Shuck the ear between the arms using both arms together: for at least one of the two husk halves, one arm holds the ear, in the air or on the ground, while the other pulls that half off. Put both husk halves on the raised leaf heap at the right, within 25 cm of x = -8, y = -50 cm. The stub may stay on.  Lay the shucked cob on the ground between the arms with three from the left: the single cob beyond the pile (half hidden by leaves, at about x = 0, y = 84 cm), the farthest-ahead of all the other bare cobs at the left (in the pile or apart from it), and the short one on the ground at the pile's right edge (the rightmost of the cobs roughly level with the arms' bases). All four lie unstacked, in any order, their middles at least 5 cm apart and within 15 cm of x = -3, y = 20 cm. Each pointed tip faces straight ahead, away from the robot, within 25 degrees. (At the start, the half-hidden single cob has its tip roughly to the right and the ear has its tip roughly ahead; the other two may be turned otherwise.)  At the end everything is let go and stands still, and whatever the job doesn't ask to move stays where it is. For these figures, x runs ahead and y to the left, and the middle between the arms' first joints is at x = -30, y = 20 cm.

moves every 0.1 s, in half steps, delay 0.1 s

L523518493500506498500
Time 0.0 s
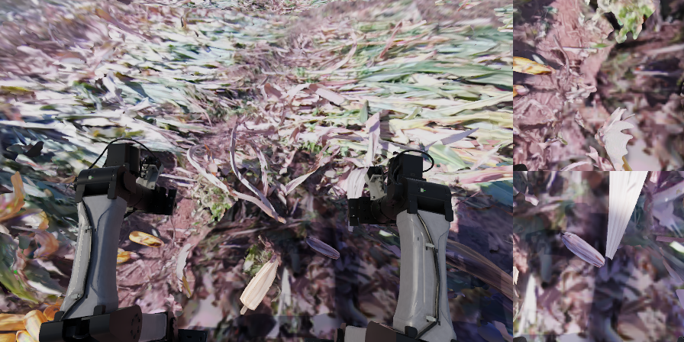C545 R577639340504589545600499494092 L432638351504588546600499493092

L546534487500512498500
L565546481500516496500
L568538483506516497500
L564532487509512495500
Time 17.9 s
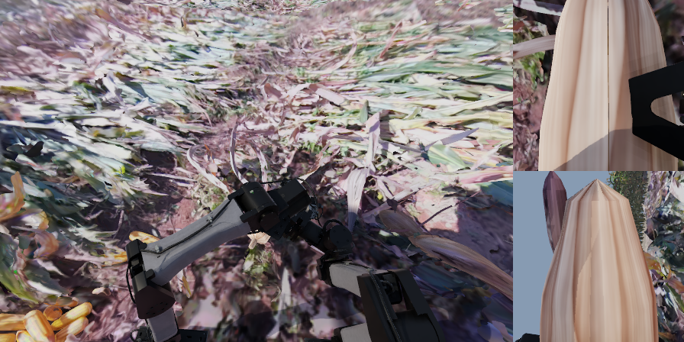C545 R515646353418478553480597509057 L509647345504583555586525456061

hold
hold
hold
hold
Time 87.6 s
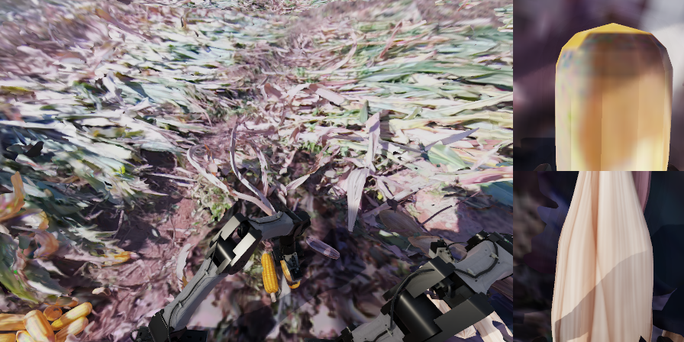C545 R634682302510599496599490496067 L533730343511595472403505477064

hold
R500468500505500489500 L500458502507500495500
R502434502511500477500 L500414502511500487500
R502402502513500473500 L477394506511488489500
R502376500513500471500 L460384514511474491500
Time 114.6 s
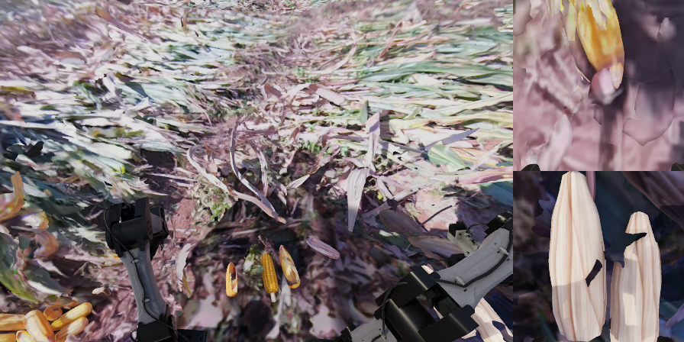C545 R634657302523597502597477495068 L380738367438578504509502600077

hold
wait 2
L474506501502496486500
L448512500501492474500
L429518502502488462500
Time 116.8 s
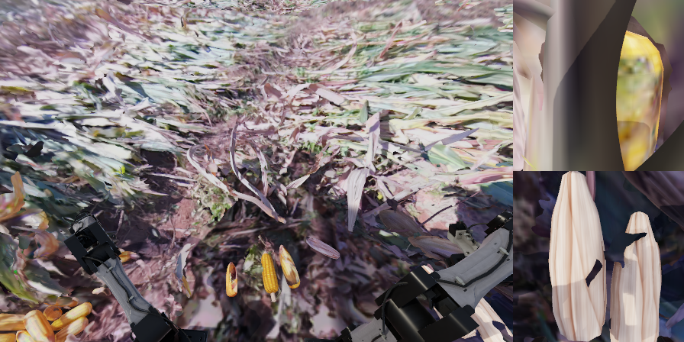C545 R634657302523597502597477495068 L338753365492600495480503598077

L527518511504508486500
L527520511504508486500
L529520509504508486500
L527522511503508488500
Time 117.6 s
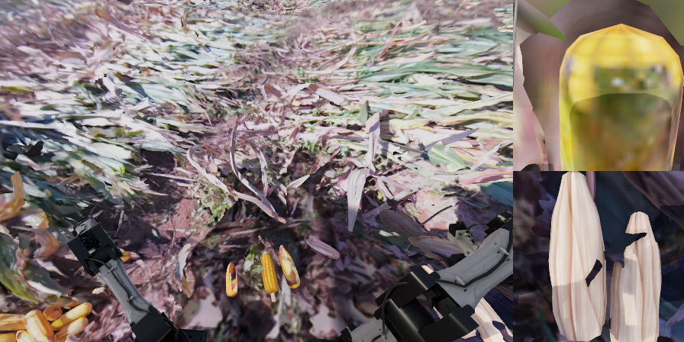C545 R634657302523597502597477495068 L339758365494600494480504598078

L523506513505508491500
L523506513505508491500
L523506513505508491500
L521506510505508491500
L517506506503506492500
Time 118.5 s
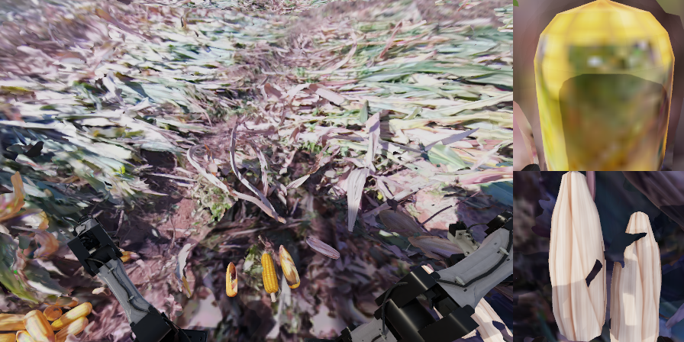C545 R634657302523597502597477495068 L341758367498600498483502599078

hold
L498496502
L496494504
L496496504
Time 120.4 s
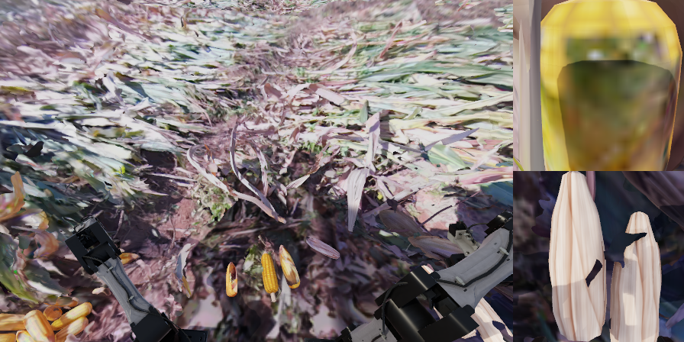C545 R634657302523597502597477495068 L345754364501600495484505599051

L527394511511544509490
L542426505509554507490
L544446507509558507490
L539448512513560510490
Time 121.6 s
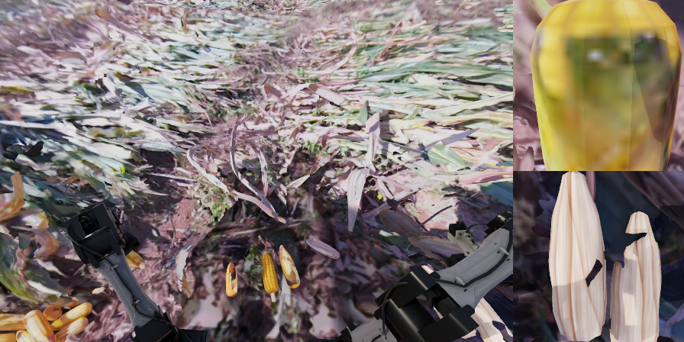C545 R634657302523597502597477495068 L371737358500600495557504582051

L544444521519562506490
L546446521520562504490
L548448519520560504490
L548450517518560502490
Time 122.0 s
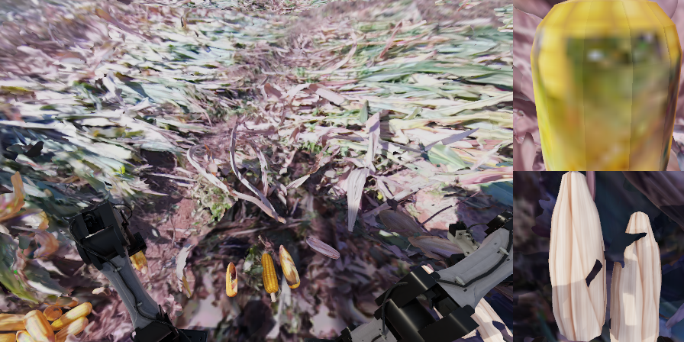C545 R634657302523597502597477495068 L380733356500600497578502562051

L550450518518560502490
L553450516518562502490
L555452514518562500490
L551454514518558500490
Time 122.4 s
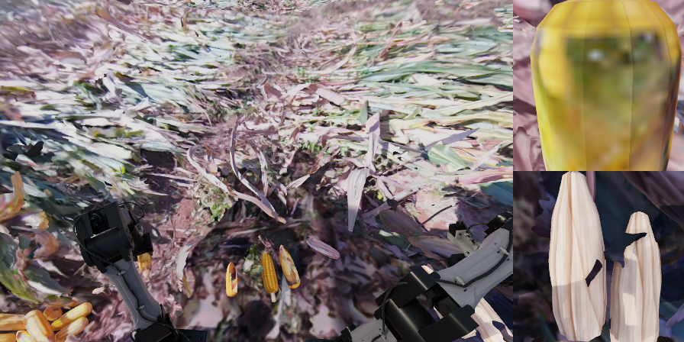C545 R634657302523597502597477495068 L390729355500600497593501538051

L545458515518552500490
L536462516518544500490
L524468519516530500490
L520470518516526500490
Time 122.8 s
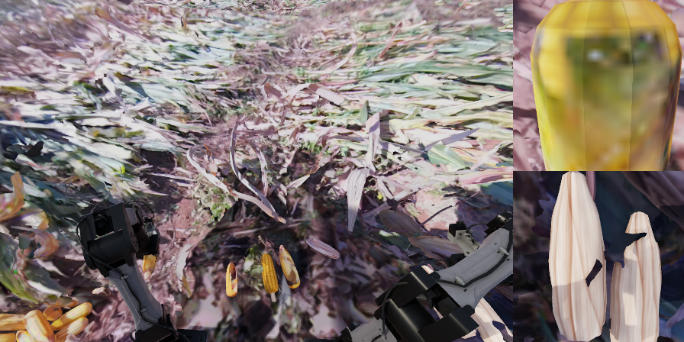C545 R634657302523597502597477495068 L397726354501600498599499515051

L518470516516522500490
L521470514516522500490
L520468516516522498490
L520470518516520498490
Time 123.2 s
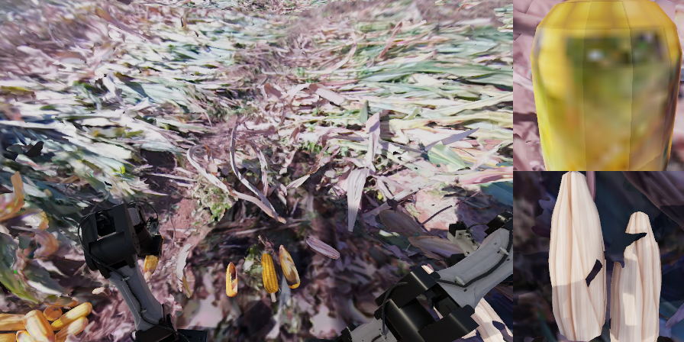C545 R634657302523597502597477495068 L399725354501600499600499505051

L520472516516520498490
L521472512514518498490
L517474514514514498490
L510474515514508498490
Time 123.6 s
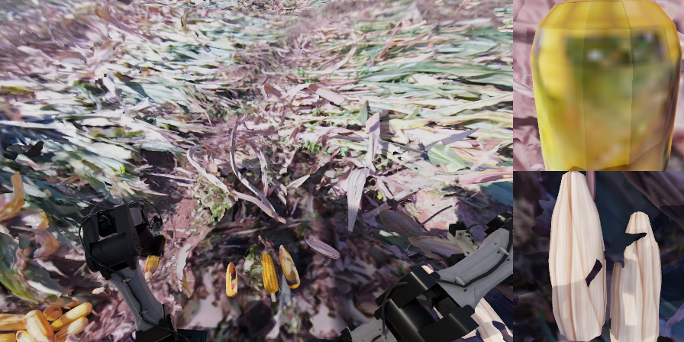C545 R634657302523597502597477495068 L402724354501600499600499497051

L506476515514506498490
L506478515514504498490
L506478515514504498490
L506476515514504498490
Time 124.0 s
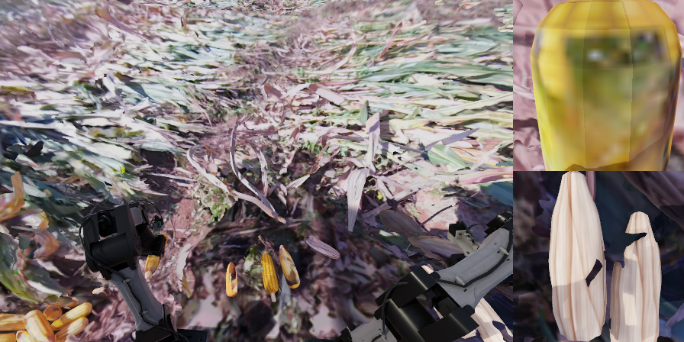C545 R634657302523597502597477495068 L402724354501600500600499495051

L504480515512504497490
L500488514510502499490
L501498508
hold
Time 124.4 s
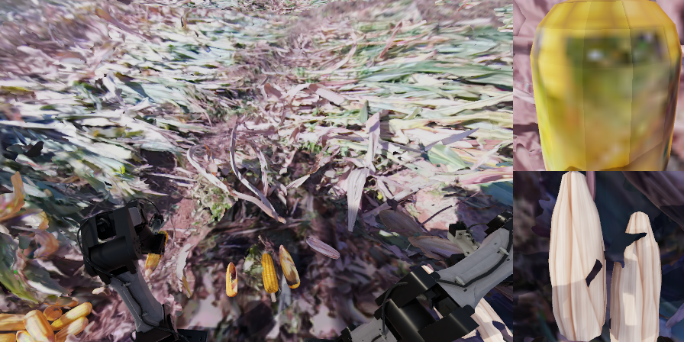C545 R634657302523597502597477495068 L403721356502600504600498494051

hold
hold
hold
hold
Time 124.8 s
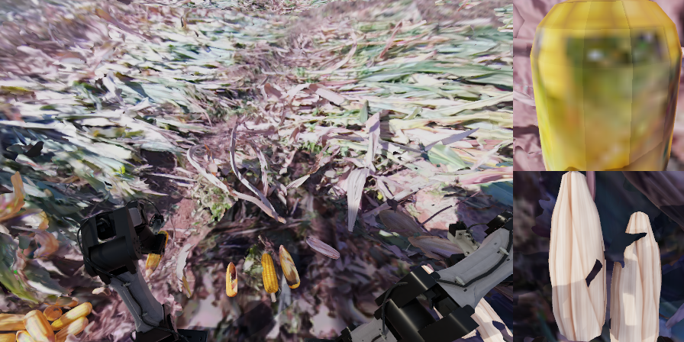C545 R634657302523597502597477495068 L403721356502600505600498494051

hold
L519496494498516500490
L539494492498534500490
L558490488500548500490
L564488489500554500490
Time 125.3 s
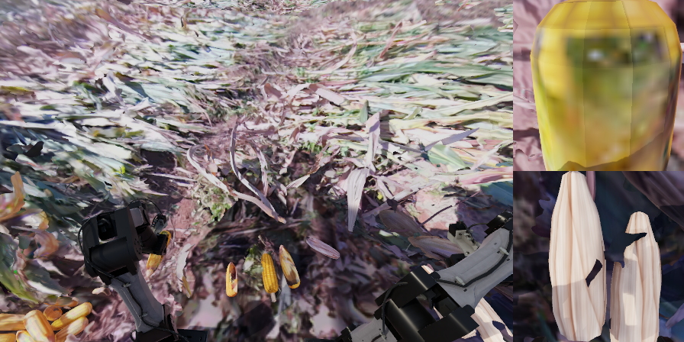C545 R634657302523597502597477495068 L406721355503600505599498485051

L564488489500556500490
L562490489500556500490
L564490485498558500490
L564492483496558498490
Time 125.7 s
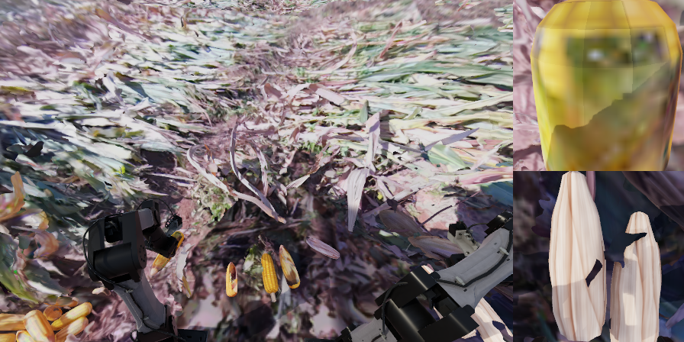C545 R634657302523597502597477495068 L416719355503600506591499458051

L562490483496556498490
L563492479494556497490
L565492473492556499490
L566492469492558499490
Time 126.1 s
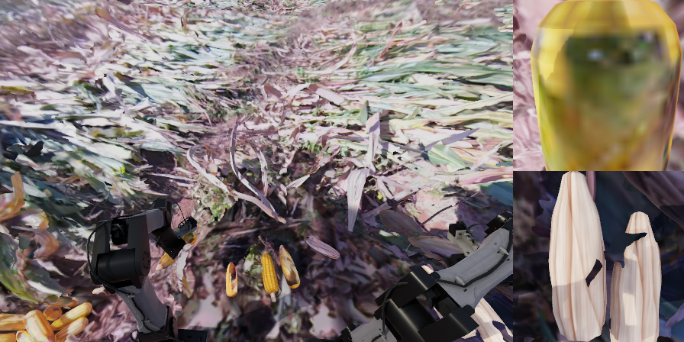C545 R634657302523597502597477495068 L426717355504600507575501434051

L566492467490558499490
L564492465490556499490
L562492465490556499490
L563494463488556499490
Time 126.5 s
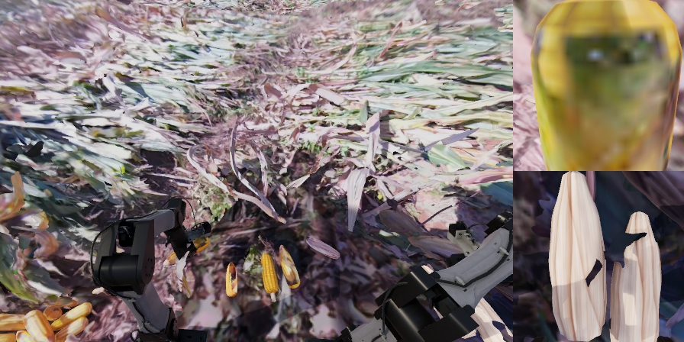C545 R634657302523597502597477495068 L437716354505600506552502415051

L561494463488556499490
L561494463488556501490
L561492463488556501490
L560490464490556501490
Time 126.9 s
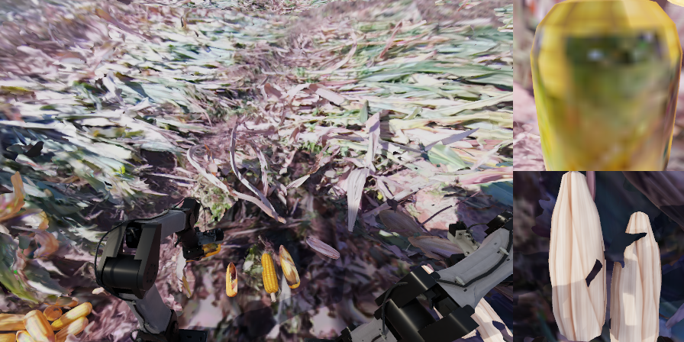C545 R634657302523597502597477495068 L447715351507600504525502403051

L558490464490554501490
L556488466490554501490
L556488466492554501490
L556488468492556501490
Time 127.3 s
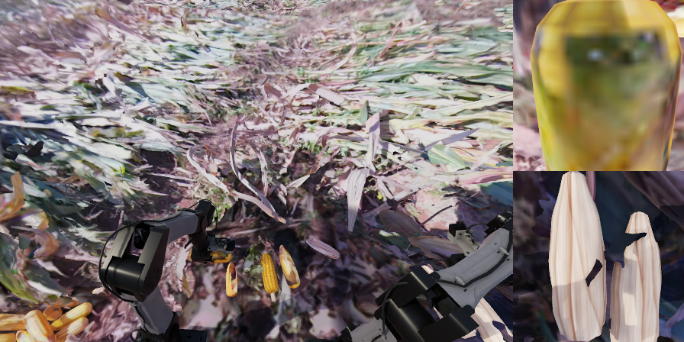C545 R634657302523597502597477495068 L457714347506600500496501400051

L556488470492556501490
L556488470494556501490
L554488468494556501490
L554490466492556503490
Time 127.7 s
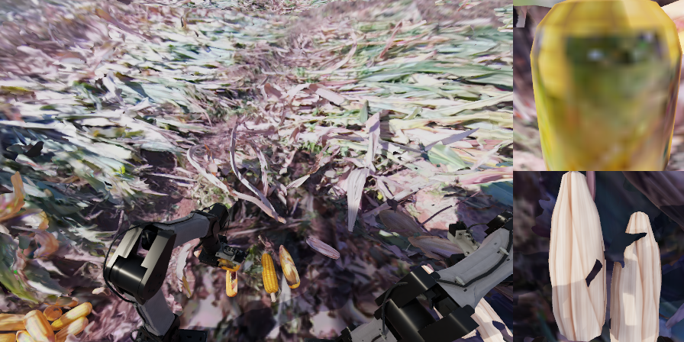C545 R634657302523597502597477495068 L466714344506600499467501406051

L552490466492554503490
L552492466492554503490
L548496463491554505490
L547500459489556507490
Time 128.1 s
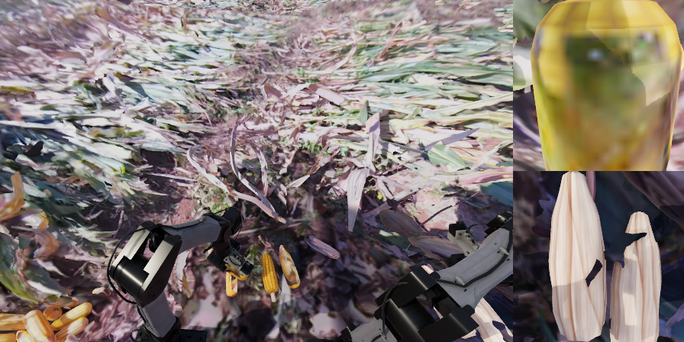C545 R634657302523597502597477495068 L476713340506600499442502419051

L547502459489556509490
L545504461489556509490
L543506459489556511490
L541508458489554511490
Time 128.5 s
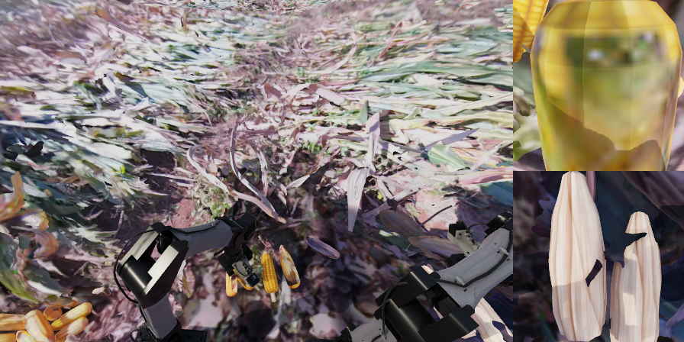C545 R634657302523597502597477495068 L486712335506600498421503439051

L536512462490554513490
L532516463490556513490
L524538468488546515490
L515556474486536517490
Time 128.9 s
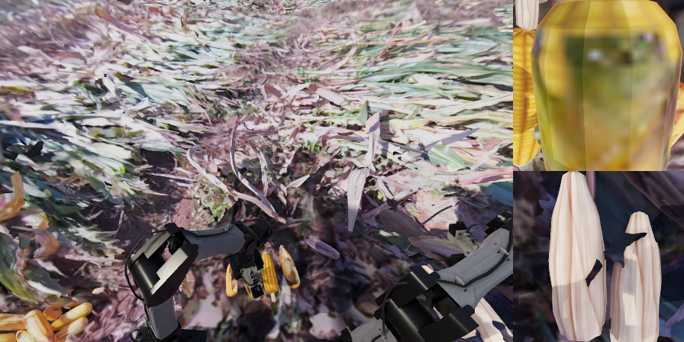C545 R634657302523597502597477495068 L494713330505600496407503464051

L502570482486522519490
L501568492490514515490
L502558500495510509490
L504542502497506508490
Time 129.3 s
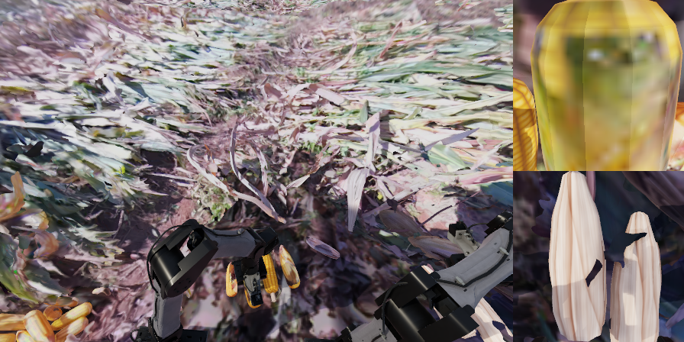C545 R634657302523597502597477495068 L495722327498600491403495475051

L500538500495504509490
L494538497493504511490
L492538497490504513490
L494528497493502511490
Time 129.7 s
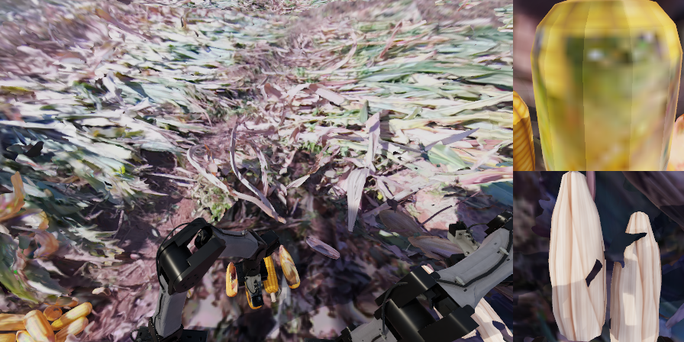C545 R634657302523597502597477495068 L496726327497599490403494477051

L496524500493502511490
L496524498493502511490
L494530497492502513490
L491532493490500515490
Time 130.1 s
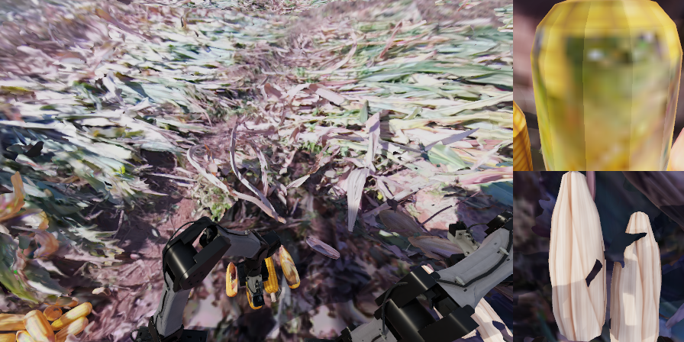C545 R634657302523597502597477495068 L497729328496599489403493477051

L489526493492500513490
L491520495493500511490
L491514495495500509490
L491514495495500509490
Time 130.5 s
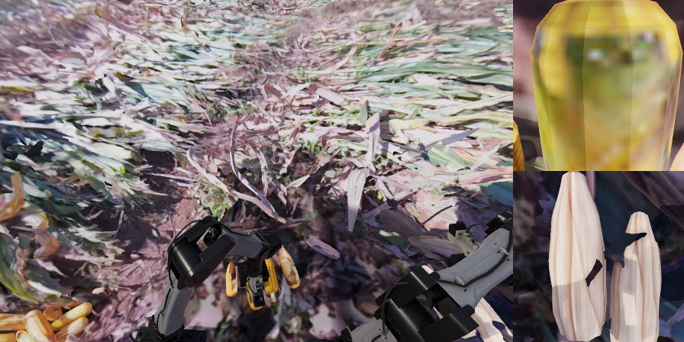C545 R634657302523597502597477495068 L497731328494599488403492477051

L489514493495500509490
L489514493493500511490
L489512493495500509490
L489506493495500509490
L487500490495500508490
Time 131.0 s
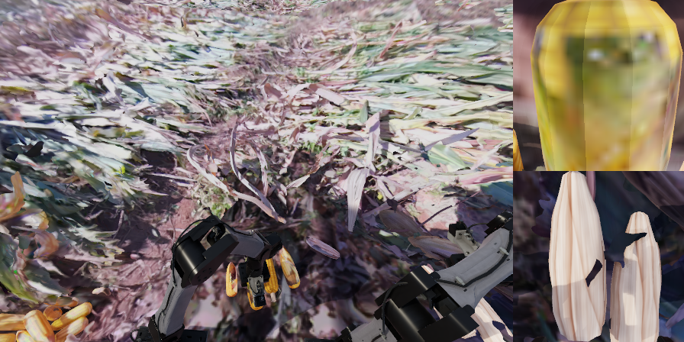C545 R634657302523597502597477495068 L497732328493599487403490477051

L487498492497500508490
L489498493497500506490
L491500495
L494500497
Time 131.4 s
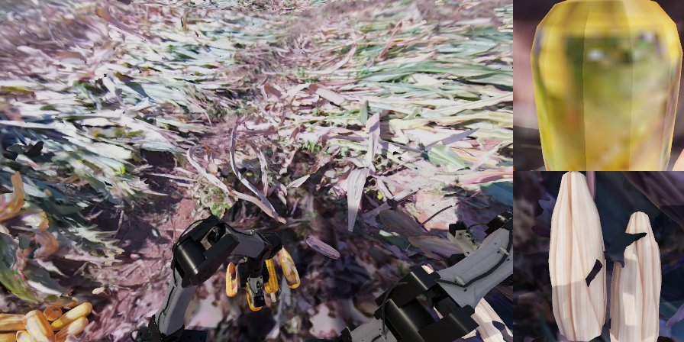C545 R634657302523597502597477495068 L496732327491598485403488478051

hold
hold
hold
hold
L500500500500500500514
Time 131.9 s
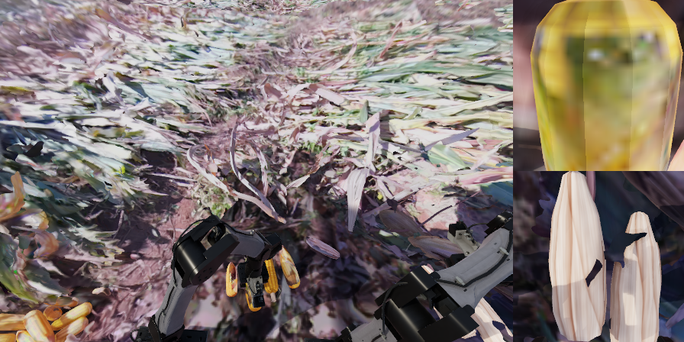C545 R634657302523597502597477495068 L495732327490598485403487478051

L500500500500500500514
L500500500500500500511
hold
hold
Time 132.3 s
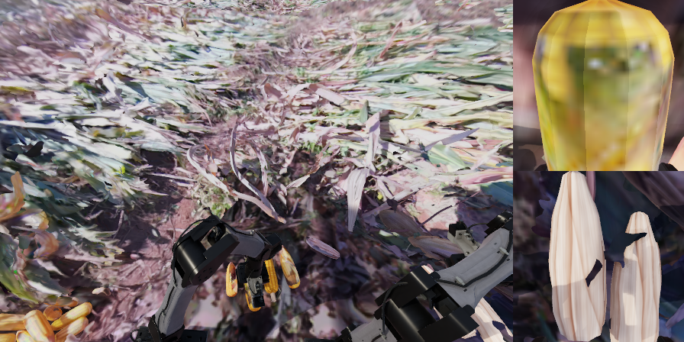C545 R634657302523597502597477495068 L495732327490598485403486478063

hold
L502472502507500493500
L504444502514500485500
L504416502516500482500
L504398502516498480500
L494400499511496487500
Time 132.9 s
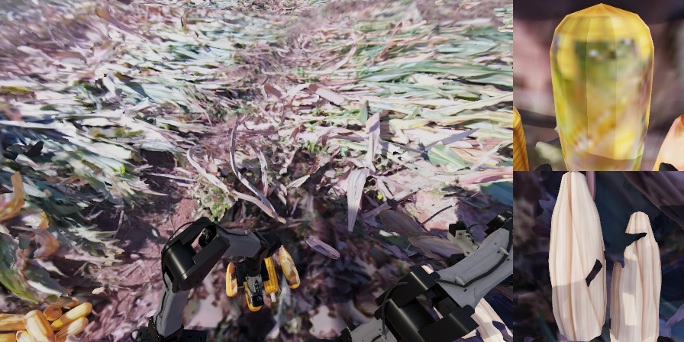C545 R634657302523597502597477495068 L496724328496599490403493478063

L479410492504492496500
L451426486498480502500
L435434491496468504500
L420442493496458502500
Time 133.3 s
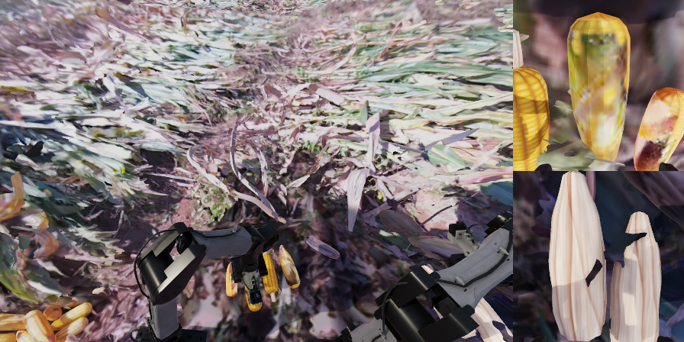C545 R634657302523597502597477495068 L494712327499600493403497475063

L408454492494454503500
L401466483489454505500
L404468479490454503500
L406468477490456501500
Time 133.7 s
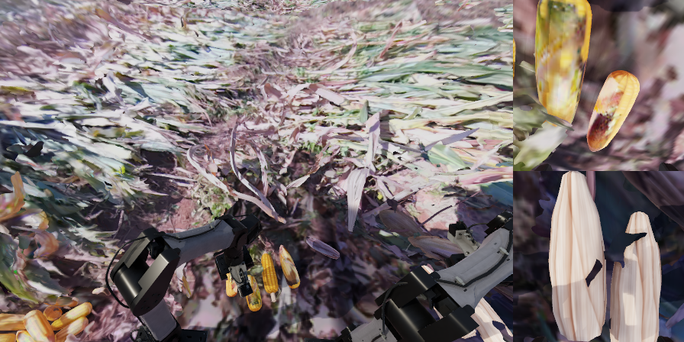C545 R634657302523597502597477495068 L482704328499600491411495455063

L408466476490456499500
L412468476490456499500
L414470474490456499500
L421472471490460499500
